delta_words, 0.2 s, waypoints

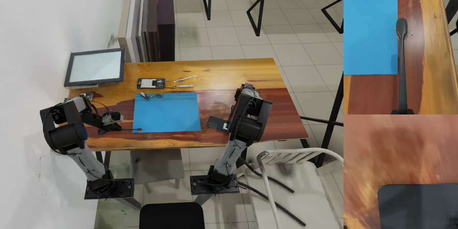R 310 868 472, 3 100 -1, -36 0 -93, 91. L -265 826 424, 70 71 2, 3 0 -100, 9. Camera 890, -1 85 52, 100 1 0

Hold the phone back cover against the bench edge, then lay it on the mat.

R left 16 up 18 away 4 tipaway 3 ccw 1 tipright 1 open 1 L close 7
